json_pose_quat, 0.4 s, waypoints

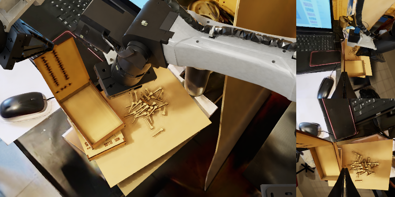R 213 11 132, 13 28 -95, 46 -86 -19, 4. L 246 131 233, 29 -65 -70, -76 -61 24, 3. Camera -106 -52 748, 43 0 -90, 0 -100 0
{"right": {"position": [0.213, 0.011, 0.132], "rotation": [0.124, -0.960, -0.229, -0.098], "gripper": 0.004}, "left": {"position": [0.246, 0.131, 0.233], "rotation": [0.264, 0.850, -0.358, 0.285], "gripper": 0.003}}

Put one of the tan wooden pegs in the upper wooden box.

{"right": {"position": [0.168, 0.045, 0.132], "rotation": [0.207, -0.966, -0.116, -0.100], "gripper": 0.000}, "left": {"position": [0.246, 0.130, 0.234], "rotation": [0.266, 0.849, -0.358, 0.285], "gripper": 0.000}}
